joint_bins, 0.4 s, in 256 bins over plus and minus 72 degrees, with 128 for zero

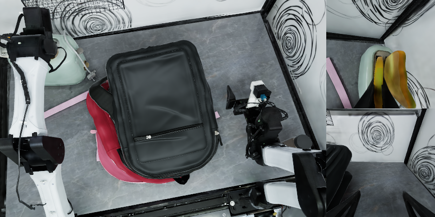R joints -5 87 12 63 -4 -1, 365 -325 126, 98 -1 -20, -1 -100 1, 95. L joints -7 140 148 -68 -40 -87, 565 356 226, 46 60 -66, 87 -13 48, 8. Camera 76 8 894, 32 -6 -95, -18 -98 0

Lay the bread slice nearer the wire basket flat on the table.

128 128 128 128 128 128 255 129 121 126 127 130 128 0
